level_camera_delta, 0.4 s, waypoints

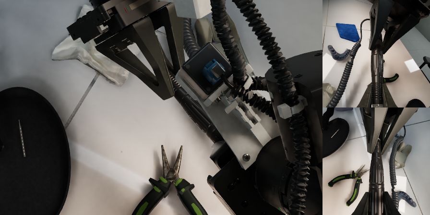R 67 639 229, -35 78 52, 74 -12 67, 22. L 13 645 290, 49 42 -77, -69 -35 -63, 15. Camera 753, 1 93 38, 100 -1 0

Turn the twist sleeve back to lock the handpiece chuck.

R500504502499499499478 L500506500501500503485
